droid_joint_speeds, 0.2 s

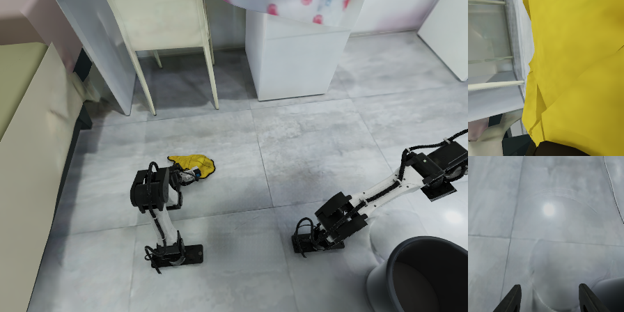R joints -69 71 80 -56 16 7, 73 -603 310, -3 -72 -70, -99 -8 12, 53. L joints 2 110 22 66 0 90, 402 291 47, 93 2 -38, -38 -2 -93, 8. Camera -184 50 1003, 54 -3 -84, -9 -100 -2

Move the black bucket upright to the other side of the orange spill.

[-0.34, -0.01, -0.21, -0.03, 0.67, 0.01, 0.43, 0.01, -0.01, -0.01, 0.00, 0.01, 0.01, 1.00]
